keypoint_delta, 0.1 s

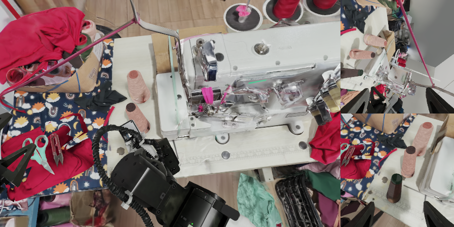R -73 487 116, -39 68 63, 85 0 53, 70. L -283 375 121, 46 32 83, -5 -92 38, 80. Camera 649, -1 92 40, 100 1 0

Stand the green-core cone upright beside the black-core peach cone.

R500497498496497502505496505 L500500500500496502500504498
